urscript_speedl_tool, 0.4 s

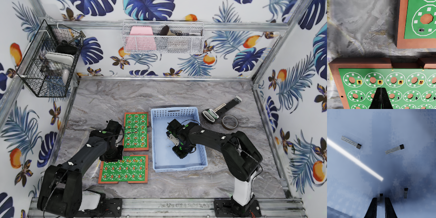R 116 965 364, 0 100 0, 76 0 65, 12. L -211 926 321, 1 100 2, 100 -1 2, 2. Camera 981, 2 84 55, 100 -2 0

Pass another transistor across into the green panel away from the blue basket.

speedl(in_tool([0.000, 0.000, 0.000, 0.00, 0.00, 0.00]), a=5) # right
rq_move(222) # right
speedl(in_tool([0.000, 0.000, 0.000, 0.00, 0.00, 0.00]), a=5) # left
rq_move(255) # left
